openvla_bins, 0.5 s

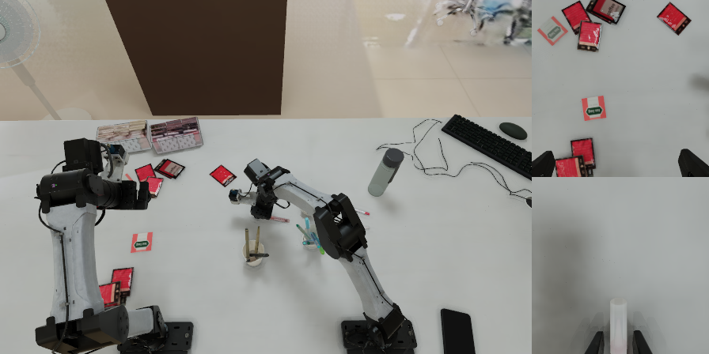R -28 127 1079, -25 51 82, 21 -80 56, 23. L -344 51 778, 1 13 99, 100 0 -1, 95. Camera 976, 0 -57 -82

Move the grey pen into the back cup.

129 110 94 127 130 135 66 128 128 128 128 128 128 255
